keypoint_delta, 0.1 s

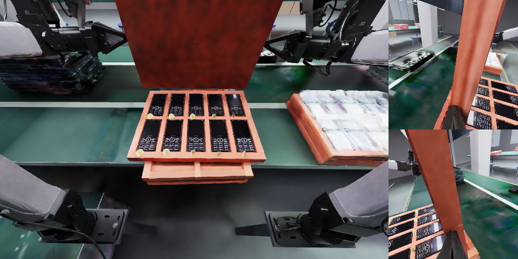R 227 166 460, -94 4 35, 35 14 93, 0. L -208 145 456, 95 6 30, 30 -7 -95, 0. Camera 463, 0 79 61, 100 1 0

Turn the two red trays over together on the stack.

R482489496496493486493501485 L516511501503494490505505488
